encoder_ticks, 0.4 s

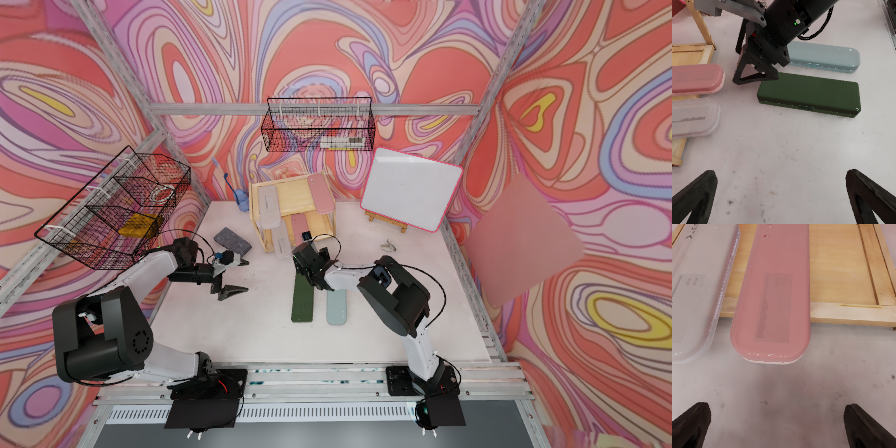R joints 48 119 70 5 22 21, 397 39 53, 73 24 -64, 31 -95 -1, 82. L joints 16 90 57 -61 57 97, 276 235 137, 18 -82 -54, -98 -21 -1, 92. Camera -50 -58 795, 63 -1 -77, -1 -100 0
2593,3404,2848,2105,2299,2281,82,2228,3075,2699,1348,2696,3148,92

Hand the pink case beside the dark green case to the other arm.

2592,3408,2852,2126,2318,2288,82,2227,3070,2698,1342,2699,3144,93
